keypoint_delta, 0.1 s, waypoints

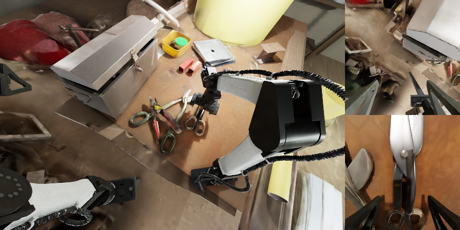R 213 539 323, 7 99 10, 91 -3 -41, 93. L -402 270 195, -4 89 46, 99 -1 11, 94. Camera 574, 9 89 46, 100 -10 0

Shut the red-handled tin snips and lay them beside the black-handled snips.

R461445484486498494507499528 L500500500
